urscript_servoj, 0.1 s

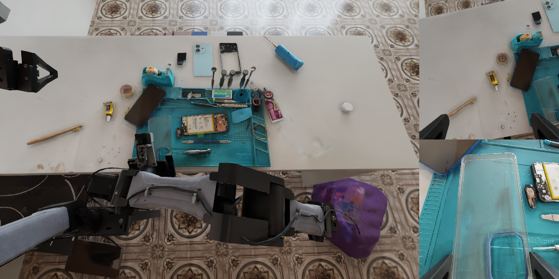R joints 81 133 100 -49 45 72, 187 129 25, 70 -3 -72, 6 -99 9, 80. L joints 10 74 89 -71 10 18, 306 339 290, 57 -7 -82, -18 -98 -5, 92. Camera 34 -26 607, 34 -2 -94, -1 -100 1
servoj([1.4138, 2.3237, 1.7498, -0.8581, 0.7774, 1.2597]) # right
rq_move(34) # right
servoj([0.1793, 1.2914, 1.5569, -1.2310, 0.1802, 0.3223]) # left
rq_move(0) # left

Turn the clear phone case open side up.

servoj([1.3842, 2.1013, 1.6055, -0.6781, 0.7187, 1.0204]) # right
rq_move(53) # right
servoj([0.1441, 1.2345, 1.4650, -1.0518, 0.2786, 0.4307]) # left
